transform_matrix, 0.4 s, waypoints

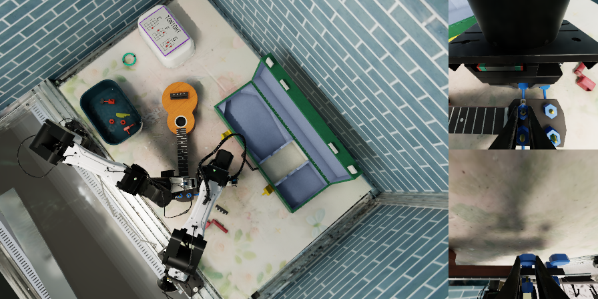R 258 -104 51, -27 20 -94, -57 -82 -1, 21. L 218 -77 80, 56 -38 -74, -57 -82 -1, 16. Camera 307 -181 1269, 8 10 -99, 77 -64 0
right matrix: 0.778 -0.567 -0.273 0.258 -0.531 -0.824 0.199 -0.104 -0.337 -0.010 -0.941 0.051; gripper: 0.021
left matrix: 0.600 -0.573 0.558 0.218 -0.432 -0.819 -0.377 -0.077 0.673 -0.014 -0.739 0.080; gripper: 0.016

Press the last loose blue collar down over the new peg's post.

right matrix: 0.774 -0.569 -0.277 0.258 -0.530 -0.822 0.208 -0.104 -0.346 -0.014 -0.938 0.054; gripper: 0.000
left matrix: 0.604 -0.574 0.553 0.218 -0.436 -0.819 -0.373 -0.077 0.667 -0.015 -0.745 0.064; gripper: 0.000
